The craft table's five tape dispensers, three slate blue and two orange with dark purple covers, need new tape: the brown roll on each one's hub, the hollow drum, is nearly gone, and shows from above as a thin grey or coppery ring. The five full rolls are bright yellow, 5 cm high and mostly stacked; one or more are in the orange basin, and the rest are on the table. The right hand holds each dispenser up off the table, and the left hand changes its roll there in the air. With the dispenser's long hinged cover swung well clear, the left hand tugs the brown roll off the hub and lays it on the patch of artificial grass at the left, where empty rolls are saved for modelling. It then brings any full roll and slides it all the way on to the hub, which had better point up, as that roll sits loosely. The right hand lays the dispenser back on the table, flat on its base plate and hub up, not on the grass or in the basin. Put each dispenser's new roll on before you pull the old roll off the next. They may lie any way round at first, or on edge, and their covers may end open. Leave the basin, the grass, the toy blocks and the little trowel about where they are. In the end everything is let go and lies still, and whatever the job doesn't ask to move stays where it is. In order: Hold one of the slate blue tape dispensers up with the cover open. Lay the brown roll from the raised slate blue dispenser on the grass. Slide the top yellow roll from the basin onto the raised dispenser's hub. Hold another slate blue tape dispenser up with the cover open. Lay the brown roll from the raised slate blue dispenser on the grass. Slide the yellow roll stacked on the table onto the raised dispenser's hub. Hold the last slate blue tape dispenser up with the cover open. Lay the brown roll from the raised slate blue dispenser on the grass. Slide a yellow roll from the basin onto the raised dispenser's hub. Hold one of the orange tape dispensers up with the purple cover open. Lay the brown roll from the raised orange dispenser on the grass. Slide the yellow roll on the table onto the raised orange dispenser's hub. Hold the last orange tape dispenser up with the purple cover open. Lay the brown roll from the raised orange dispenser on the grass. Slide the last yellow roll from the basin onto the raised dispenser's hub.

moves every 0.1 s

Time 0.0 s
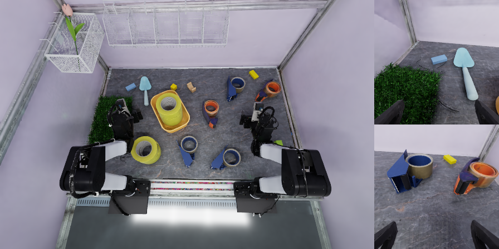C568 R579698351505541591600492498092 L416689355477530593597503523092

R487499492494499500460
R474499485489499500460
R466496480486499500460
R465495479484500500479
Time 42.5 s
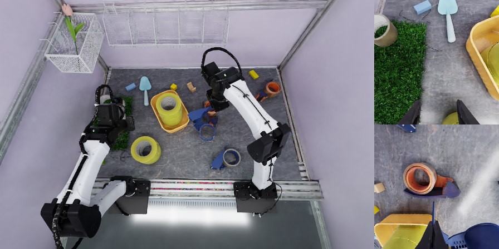C568 R526674346501599515537514408003 L425679331496581558600499509046

L523494503490495501500
L532490508490496501500
L523491507493496501500
L519492509493495501500
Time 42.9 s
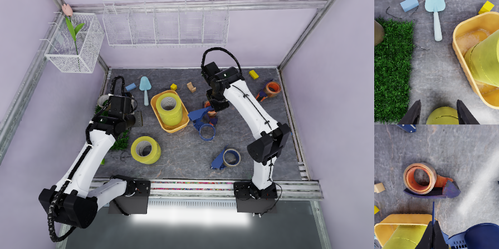C568 R526674346501599515537514408003 L435676333498585552600498508046

L521494511492495502500
L529491518491496502500
L522493513494497502500
L518494514494496502500
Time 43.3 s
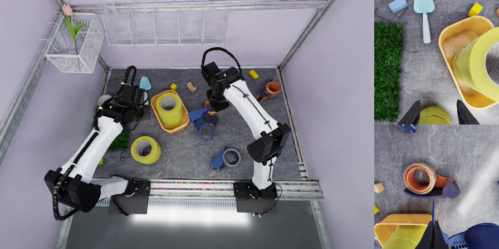C568 R526674346501599515537514408003 L444673338499588547600498507046

L518495516493496503500
L524494524492497503500
L519497518494498503500
L512499514494497503500
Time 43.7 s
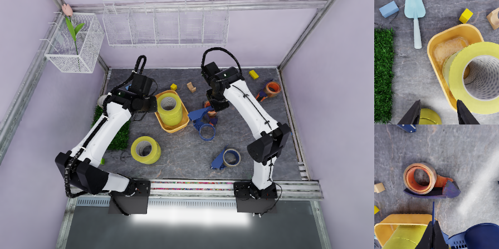C568 R526674346501599515537514408003 L452670344499590543600497508046

L508501510494497503500
L510500514495498503500
L510502512495499503500
L508503509495499503500
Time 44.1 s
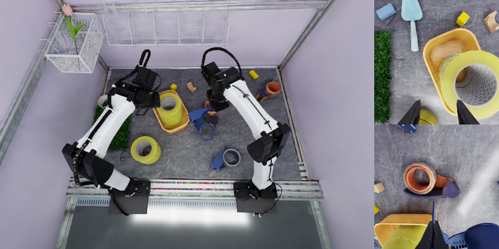C568 R526674346501599515537514408003 L455668349499591540600498508046

L507503508496499503500
L506504507496499503500
L506504506496499503500
L506505506496499503500
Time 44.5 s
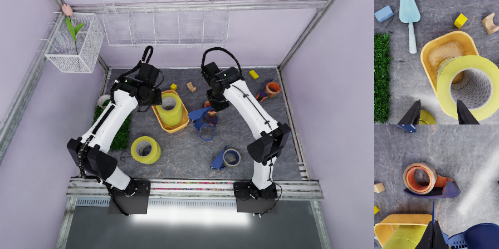C568 R526674346501599515537514408003 L457667351499592539600498508046

L507505506496499502500
L505505504497499502500
L504506503497499502500
L503506501497499502500
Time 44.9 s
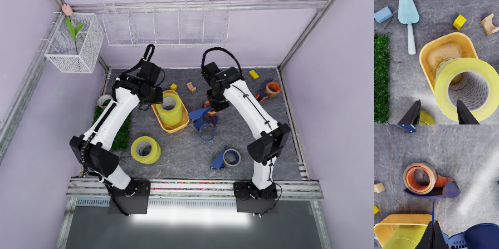C568 R526674346501599515537514408003 L458667352498592538600499508046

L503506501497499502500
L503506501498499502500
L503506501498499502500
L502506501498499502500
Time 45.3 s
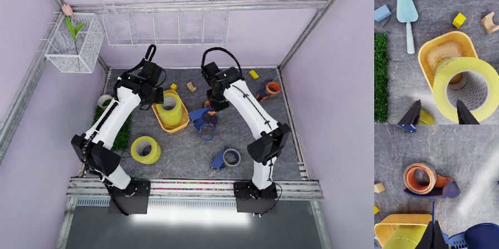C568 R526674346501599515537514408003 L459668352498593537600499508046

L500503501
L498500501
L497499500
L498499500
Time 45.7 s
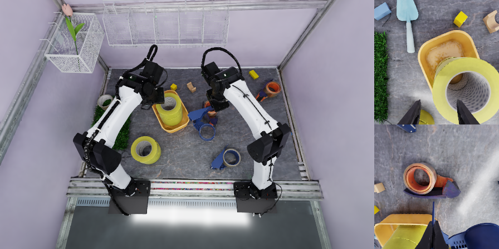C568 R526674346501599515537514408003 L459669352497593536600500509046

hold
hold
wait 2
L501511500
L501520500
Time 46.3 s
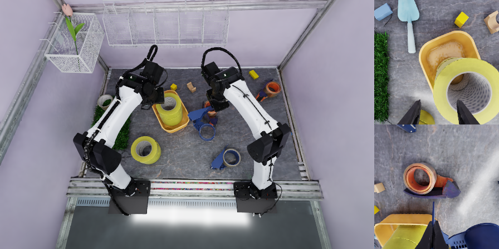C568 R526674346501599515537514408003 L459670352496593536600501509046

L501527499
L501519500
L502512502503500499500
L503508504504500498500
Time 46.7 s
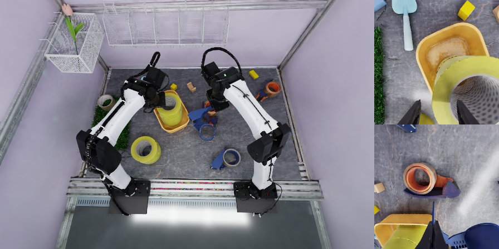C568 R526674346501599515537514408003 L459677352495594534600502509046

L502510502503500499500
L502508501503500499500
L502507501503500499500
L501507500
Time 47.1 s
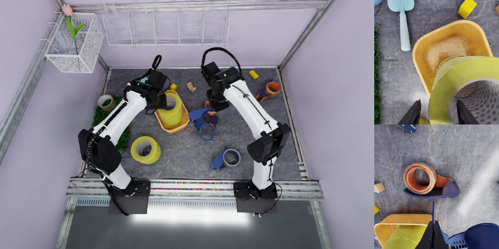C568 R526674346501599515537514408003 L459681352495594534600502509046

L500507500
L500506500
L500502500
hold
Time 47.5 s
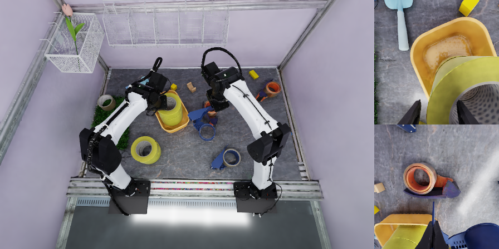C568 R526674346501599515537514408003 L459683352495594534600502509046

L500498500
L500498499
L500498498
L500497498
